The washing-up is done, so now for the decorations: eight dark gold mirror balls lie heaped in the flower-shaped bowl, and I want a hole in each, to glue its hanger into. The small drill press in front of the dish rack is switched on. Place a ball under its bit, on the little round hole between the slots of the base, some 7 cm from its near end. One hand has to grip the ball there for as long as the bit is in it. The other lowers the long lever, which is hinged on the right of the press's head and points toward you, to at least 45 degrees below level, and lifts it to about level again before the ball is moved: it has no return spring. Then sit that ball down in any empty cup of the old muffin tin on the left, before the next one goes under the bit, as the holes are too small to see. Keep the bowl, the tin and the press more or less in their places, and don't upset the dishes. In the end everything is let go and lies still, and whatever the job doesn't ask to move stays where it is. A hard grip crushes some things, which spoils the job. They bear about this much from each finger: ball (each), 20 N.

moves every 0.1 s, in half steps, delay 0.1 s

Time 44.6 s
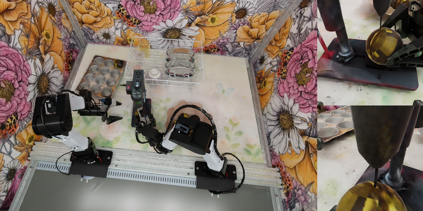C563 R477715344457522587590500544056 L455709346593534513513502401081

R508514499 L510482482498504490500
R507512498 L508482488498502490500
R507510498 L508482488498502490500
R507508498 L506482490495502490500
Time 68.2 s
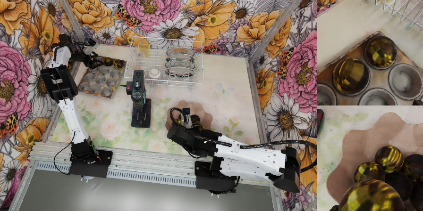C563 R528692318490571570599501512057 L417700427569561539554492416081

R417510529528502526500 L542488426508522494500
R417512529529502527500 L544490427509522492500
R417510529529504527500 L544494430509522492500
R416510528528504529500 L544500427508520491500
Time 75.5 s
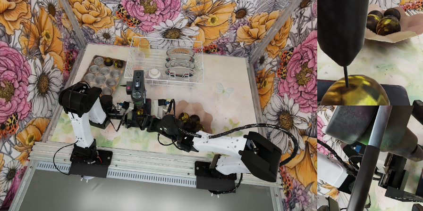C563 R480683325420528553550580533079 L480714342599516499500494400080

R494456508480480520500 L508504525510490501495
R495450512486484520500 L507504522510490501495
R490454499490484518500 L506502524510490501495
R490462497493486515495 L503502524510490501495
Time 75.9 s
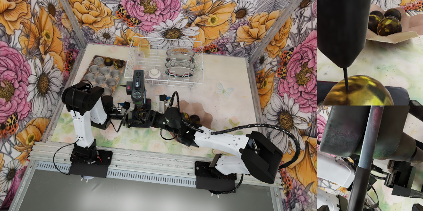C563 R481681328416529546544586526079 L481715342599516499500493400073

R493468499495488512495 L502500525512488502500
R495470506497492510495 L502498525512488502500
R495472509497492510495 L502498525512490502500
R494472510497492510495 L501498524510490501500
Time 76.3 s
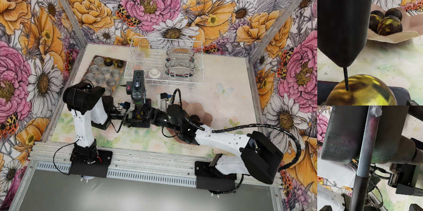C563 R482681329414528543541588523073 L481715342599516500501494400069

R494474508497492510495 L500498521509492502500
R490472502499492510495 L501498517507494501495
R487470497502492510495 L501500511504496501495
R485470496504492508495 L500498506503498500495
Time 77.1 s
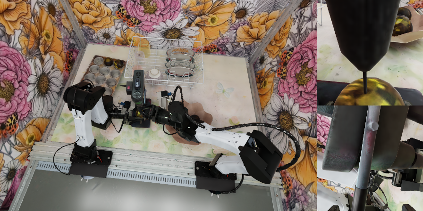C563 R482679331413526541537590522058 L481715345599516505505498400058

R494490498503498503495 L500500497498502499495
R497496497502498501495
R498498499502500501495
R500498500500500500495 L500500497500502500508
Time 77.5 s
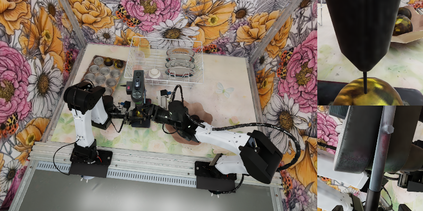C563 R482678331412525541536590523052 L481715345599516505505498400057

R500500500500500500495
R500502500500500500495
hold
hold
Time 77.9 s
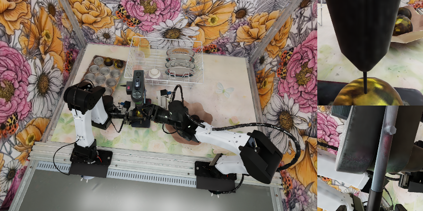C563 R482677331412524541536591523046 L481715345599516505505498400057

hold
hold
hold
hold
hold
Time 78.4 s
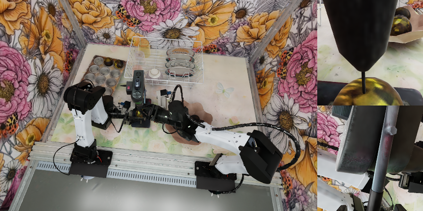C563 R481677331412524541535591523045 L481715345599516504504498400057

hold
hold
R498506499508496499495
R497510497517490501495
R498534499525486498495
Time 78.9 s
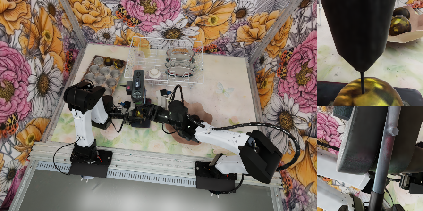C563 R481677331411523541535590525042 L481715345599516504504499400057

R503558497531482495495
R507576501532482490495
R509580502533480489495
R510582503536480486495
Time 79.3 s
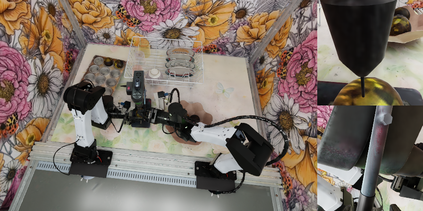C563 R480686332408519534533585541035 L481715345599516504504498400057

R513582506537478481495
R513578509538478477495
R515576513539478476495
R516572519536480473495
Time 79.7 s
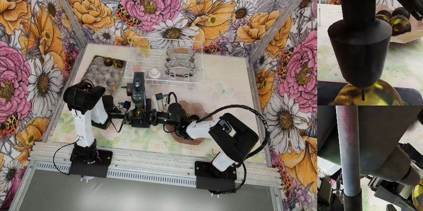C563 R480695334406519529533575557029 L481715345599516504504498400057

R516570524533482473495
R515560523524488475495
R516556521514492478500
R515536513500500482500
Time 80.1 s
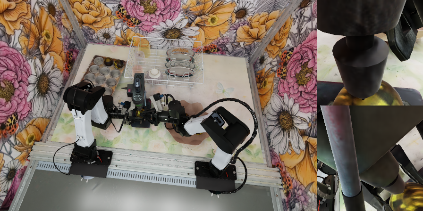C563 R481701338405521524532561573023 L481715345599516504504498400057

R515524504492504485500
R515502497483508489500
R516480490482510490500
R512452489483512496500
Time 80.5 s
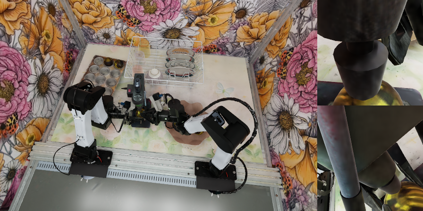C563 R481701338406525523533559573023 L481715345599516504504498400057

R508434488483512501500
R506442481474516506500
R501448472464518511500
R497448466459520515500
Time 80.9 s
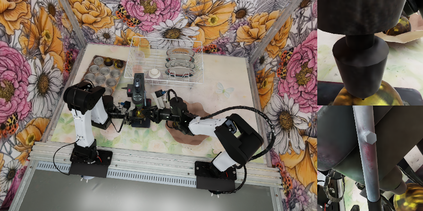C563 R483693337408526528538565565023 L481715345599516504504498400057

R500446463457522516500
R501446464457524516500
R503448466457524516500
R505448470457524513500
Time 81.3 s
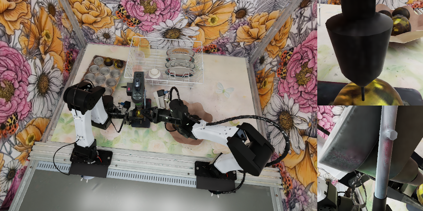C563 R482684333409524534539579548023 L481715345599516504504498400057

R505448475457524511500
R503440481460524510500
R498428487464524511500
R496426489476518513500
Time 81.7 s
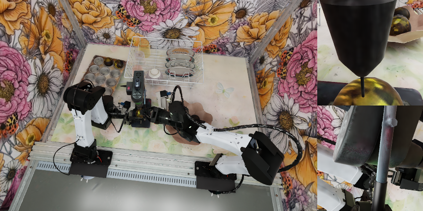C563 R483678329413528540540588526023 L481715345599516504504498400057

R495426490484512513500
R495442493492506512500
R495452493499502510500
R506460490502500504500
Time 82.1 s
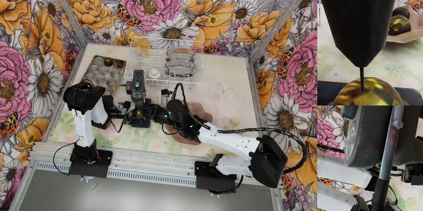C563 R482673329415530543540591515023 L481715345599516504504498400057

R514464486504496498500
R526464485505496491540 L490498497499496502500
R533466486508496488540 L478496495500492503500
R549478486508494478529 L465490494500488503500
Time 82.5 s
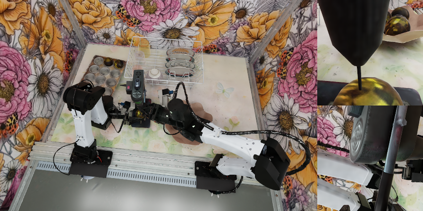C563 R484669327415531542541590516061 L480714343599517504505497400057

R566500488506494468508 L457488501502486504500
R581516488507494458500 L447480513505482504500
R588524483508492454500 L442476519506480505500
R591536480509490450500 L439476529505476504500
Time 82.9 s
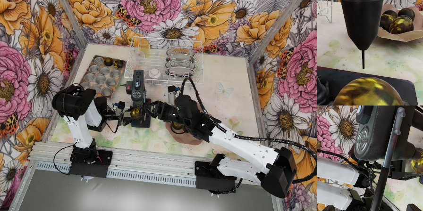C563 R494667327419540543552583521069 L472711346597518516517499401057

R592544478509488450500 L439480532500476503500
R590552477507488448500 L441482539497478503500
R590554474506486447500 L443482546497480503500
R589552473506486447500 L446478554499480504500
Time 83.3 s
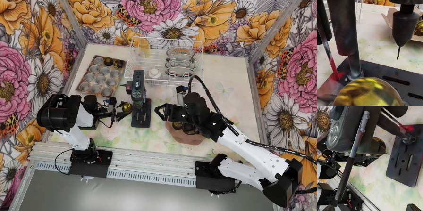C563 R505671327427553544566570526069 L462707352593520531531501405057

R589548473506486447500 L448478561498482506500
R591548473506486447500 L447482562496482507500
R593548474506488447500 L446486567495480509500
R596548477504488446500 L443492567492478512500
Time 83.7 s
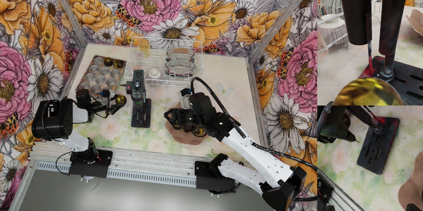C563 R516677325438566542578553533069 L453703362588522541542503409057

R596548477504488446500 L442496569491478513500
R595546478504490446500 L442494574493478515500
R592544476503490447500 L444494578491478516500
R570534476500492460500 L462502554492484512500
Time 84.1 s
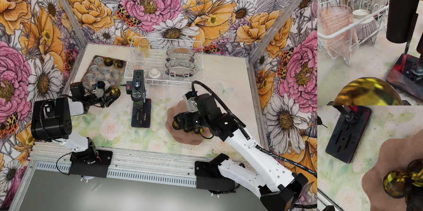C563 R528682324452577543586533539069 L445701373582528550552503414057

R568534476498494462500 L467508551491486511500
R565536476496494465500 L471510549491488511500
R566536478496496465500 L469504558492488512500
R553534477495498472500 L474498546497490510500
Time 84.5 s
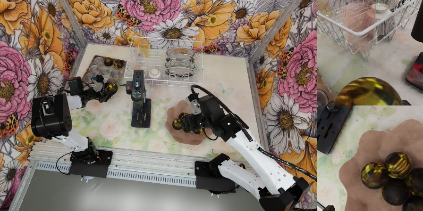C563 R536684324463582544589517542069 L440701382576535554557502418057

R548536475494498474500 L479502540497492510500
R546538474491498477500 L483504535496494507500
R546538474491498477500 L486502538498494509500
R546538474490500478500 L489500535499494507500
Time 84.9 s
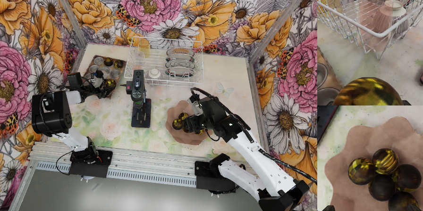C563 R540685324469583546589510544069 L438701386573539556560501420057

R540536474490500478500 L491500532499496507500
R539536473488500480500 L490500533499496507500
R539534473488500480500 L491498532499496507500
R539536473489500482500 L494498532500496506500
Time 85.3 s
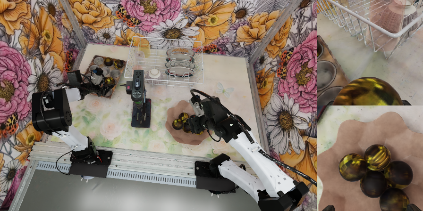C563 R542686323472584546589505545069 L436701389571541557562501422057

R533532473489502485500 L495498525
R529530472489502485500 L496498520
R525528474489502488500 L497498516
R522526474488502490500 L499496517
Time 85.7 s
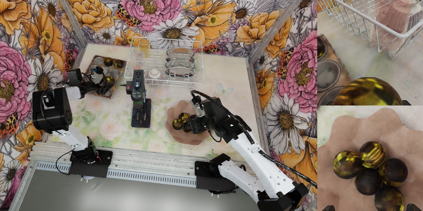C563 R544687323474585546589502545069 L436701390570543557563502422057

R522526474488500490500 L499494517
R521526476488500490500 L499494517
R519524477489502491500 L500496513
R513516485492502494500 L499498507
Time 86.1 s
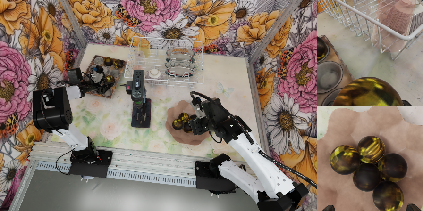C563 R546689321477587543589501545069 L436701392570543558563503422057

R508508491
R503502497
hold
hold
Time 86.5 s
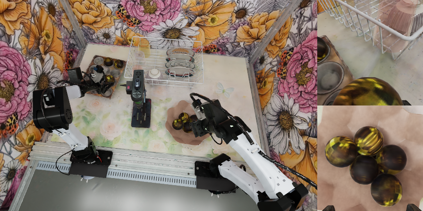C563 R547690320479588542589500545069 L436701392569543558563502422057

hold
R503508505503496497500 L498504512496498505500
R509518508505492491500 L496508523491494508500
R518538510506486484500 L495514543485490511500
R522548514507482480500 L496520551480488514500
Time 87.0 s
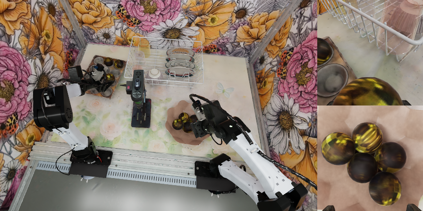C563 R548693319481589541589498546069 L436701395568545558564504423057

R524554518507480477500 L495528559476486516500
R523556519508478475500 L494532560473484516500
R517558523508480478500 L493542557473484516500
R515560523508480481500 L492550553472484518500
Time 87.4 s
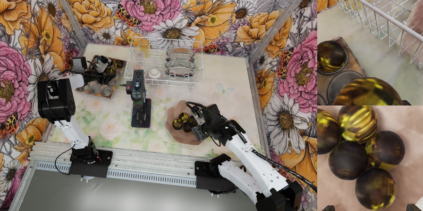C563 R553702319488591539584488554069 L436702407561554558567504426057

R508554525507484485500 L492558543473484516500
R501546527508488491500 L493562536473486516500
R498532524507492495500 L493554520478488513500
R499528520504494498500 L494546513482490511500
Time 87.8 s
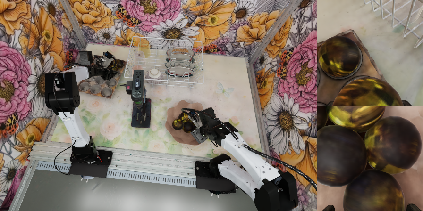C563 R555713320493593537578482560069 L436710417553564555571503429057

R499512517 L493534505486492507500
R497506513 L496526505489494507500
R494500510 L496518502492496504500
R495500509 L497512497493498502500
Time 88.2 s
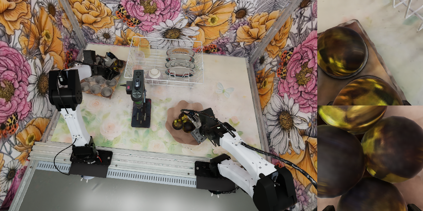C563 R555715321494593537578481560069 L436715419549569554572502431057

R496500505501498498495 L497508495494498500514
R496502505500498500495 L497506495494498500511
R497500503500500500495 L497506495496498499505
R497500503502500501495 L497506495
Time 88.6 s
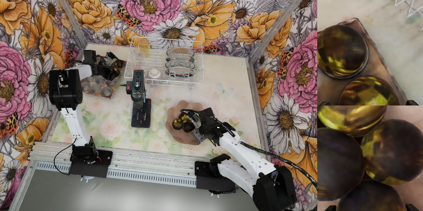C563 R555715322494592538577481560064 L436715419548570553573502431069

R497498503502500501495 L498506496
R499498502500500500495 L498506496
R500500500500500500495 L498506496
R500500500500500500495 L497504497
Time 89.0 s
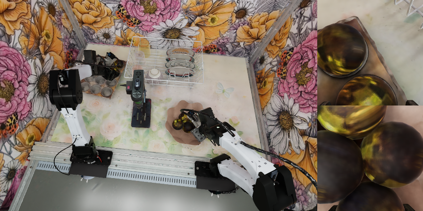C563 R555715322493592538577481560058 L436715419548570552573501432068

hold
hold
hold
R500492494502500501500 L499492492498504499500
R499484489502500504500 L499482483497506497500
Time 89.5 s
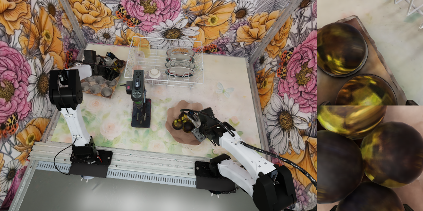C563 R555715322493592538577481560056 L436716418548570552573500432068

R495468488506504508500 L495460475500512494500
R492458488508506512500 L491436471503518490500
R478444495511506518500 L482408472510522485500
R468432504517506523500 L479384472517524483500
